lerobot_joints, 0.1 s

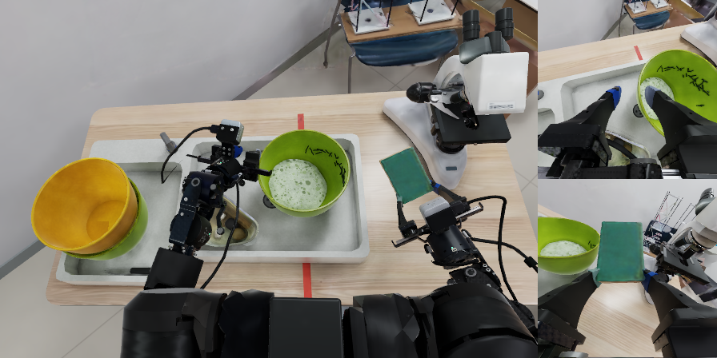R joints -36 52 -6 105 25 -9 26, 279 -210 204, 94 28 -21, 34 -89 30, 55. L joints -18 -26 17 94 -34 3 46, 392 128 179, 73 -30 -62, -30 -95 10, 38. Camera -4 10 864, 43 9 -90, 2 -100 -9
{"right_j1.pos": -35.5, "right_j2.pos": 52.0, "right_j3.pos": -5.6, "right_j4.pos": 104.8, "right_j5.pos": 24.9, "right_j6.pos": -8.7, "right_j7.pos": 25.7, "right_grip.pos": 54, "left_j1.pos": -18.1, "left_j2.pos": -25.5, "left_j3.pos": 16.9, "left_j4.pos": 93.9, "left_j5.pos": -33.6, "left_j6.pos": 2.8, "left_j7.pos": 46.0, "left_grip.pos": 37}

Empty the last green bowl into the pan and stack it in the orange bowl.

{"right_j1.pos": -35.5, "right_j2.pos": 52.0, "right_j3.pos": -5.6, "right_j4.pos": 104.8, "right_j5.pos": 24.9, "right_j6.pos": -8.7, "right_j7.pos": 25.7, "right_grip.pos": 13, "left_j1.pos": -19.2, "left_j2.pos": -24.2, "left_j3.pos": 18.4, "left_j4.pos": 92.7, "left_j5.pos": -32.3, "left_j6.pos": 2.8, "left_j7.pos": 45.2, "left_grip.pos": 38}
